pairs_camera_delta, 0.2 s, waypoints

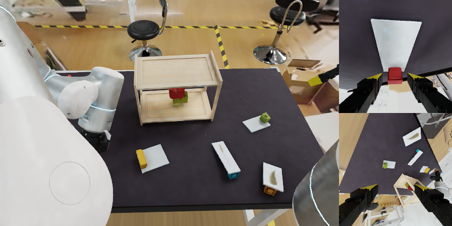R 470 -99 693, -56 37 74, -72 21 -66, 86. L -299 223 732, -31 94 16, 90 34 -27, 56. Camera 740, 0 -64 -77

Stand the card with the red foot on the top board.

R: position x=+0 y=+0 z=+0 rotation rx=+0.0 ry=+0.1 rz=+0.1 grip=+1 | L: position x=-1 y=+5 z=+3 rotation rx=-0.3 ry=+0.1 rz=+0.2 grip=-5
